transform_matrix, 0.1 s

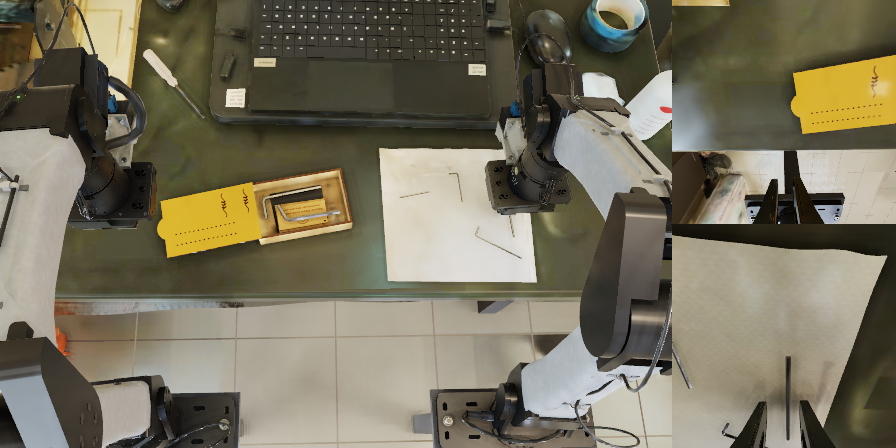R 290 -251 -1, -1 0 -100, 8 -100 0, 25. L 240 251 104, -1 0 -100, 1 -100 0, 12. Camera -7 23 823, 31 -3 -95, -2 -100 3
right matrix: 0.997 0.078 -0.014 0.290 0.078 -0.997 0.001 -0.251 -0.014 -0.002 -1.000 -0.001; gripper: 0.025
left matrix: 1.000 0.006 -0.006 0.240 0.006 -1.000 -0.004 0.251 -0.006 0.004 -1.000 0.104; gripper: 0.012

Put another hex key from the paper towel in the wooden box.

right matrix: 0.995 0.090 -0.036 0.287 0.090 -0.996 0.001 -0.251 -0.035 -0.004 -0.999 -0.011
left matrix: 1.000 0.007 -0.006 0.240 0.007 -1.000 -0.004 0.251 -0.006 0.004 -1.000 0.104; gripper: 0.011
